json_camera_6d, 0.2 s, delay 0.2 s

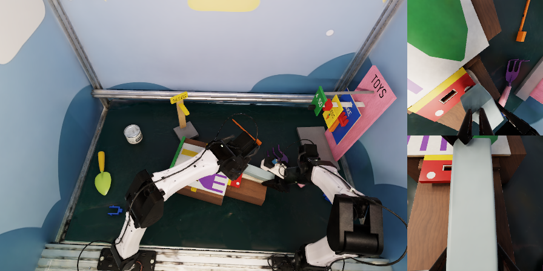R 244 168 944, -69 21 69, 31 -78 54, 44. L 137 120 910, 34 25 90, 64 -77 -3, 10. Camera 963, -1 -56 -83
{"right": {"position": [0.244, 0.168, 0.944], "rotation": [-0.655, -0.585, -0.477, 0.305, -0.783, 0.542], "gripper": 0.044}, "left": {"position": [0.137, 0.120, 0.910], "rotation": [-0.685, -0.591, 0.426, 0.642, -0.766, -0.031], "gripper": 0.010}}

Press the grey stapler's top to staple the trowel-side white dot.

{"right": {"position": [0.244, 0.166, 0.943], "rotation": [-0.654, -0.582, -0.484, 0.304, -0.787, 0.536], "gripper": 0.031}, "left": {"position": [0.123, 0.149, 0.935], "rotation": [-0.687, -0.592, 0.421, 0.678, -0.730, 0.079], "gripper": 0.010}}
